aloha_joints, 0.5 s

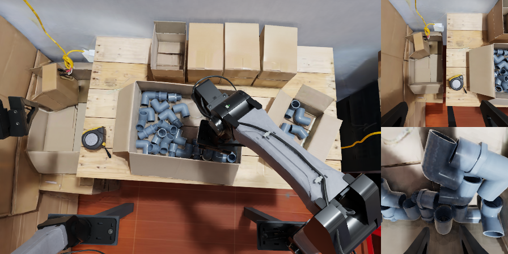R joints 39 111 87 -69 -11 49, 249 -60 66, -16 13 -98, -18 -98 -10, 39. L joints 11 76 100 -83 6 10, 280 352 301, 50 0 -86, 0 -100 0, 92. Camera 154 -2 753, 21 0 -98, 3 -100 0
[0.198, 1.334, 1.744, -1.452, 0.106, 0.176, 1.00, 0.688, 1.929, 1.520, -1.197, -0.189, 0.854, 0.42]

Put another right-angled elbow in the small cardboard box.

[0.198, 1.334, 1.744, -1.452, 0.106, 0.176, 1.00, 0.696, 1.943, 1.471, -1.125, -0.189, 0.861, 0.43]
